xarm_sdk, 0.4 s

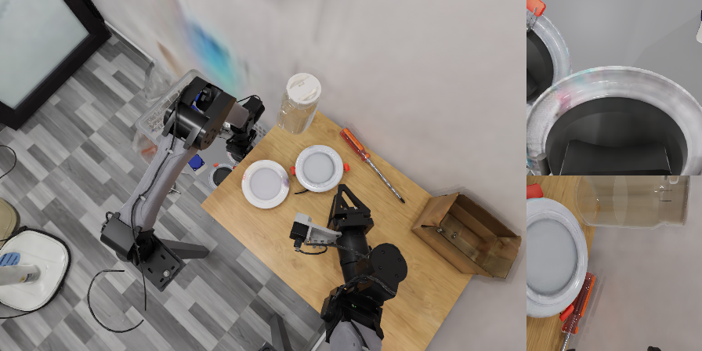R 370 -44 121, 68 67 -30, 24 18 95, 40. L 407 297 -274, -3 0 -100, 97 25 -3, 52. Camera 174 -1 715, 20 17 -96, 65 -76 0
right.set_servo_cartesian([369.8, -43.9, 120.6, 107.2, -2.3, 134.0])
right.set_gripper_position(372)
left.set_servo_cartesian([407.4, 297.0, -273.9, -178.2, -0.6, 104.5])
left.set_gripper_position(483)

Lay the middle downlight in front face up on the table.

right.set_servo_cartesian([354.5, -29.5, 125.1, 107.7, -19.3, 131.8])
right.set_gripper_position(457)
left.set_servo_cartesian([410.1, 298.7, -186.8, -189.4, 5.5, 99.5])
left.set_gripper_position(109)
